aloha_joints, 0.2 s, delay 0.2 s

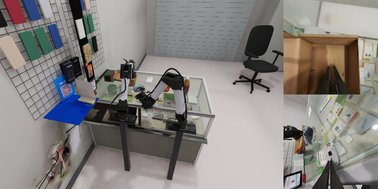R joints 74 104 41 10 44 111, 216 92 21, 78 23 -58, -42 -50 -76, 0. L joints 8 145 126 -42 0 0, 601 318 29, 48 8 -87, 15 -99 0, 7. Camera -804 -96 845, 80 17 -58, 21 -98 0
[0.146, 2.534, 2.207, -0.740, 0.006, -0.005, 0.08, 1.285, 1.823, 0.719, 0.174, 0.764, 1.934, 0.00]

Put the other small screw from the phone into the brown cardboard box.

[0.104, 2.211, 1.963, -0.764, -0.011, -0.024, 0.07, 1.281, 1.828, 0.713, 0.168, 0.748, 1.925, 0.00]
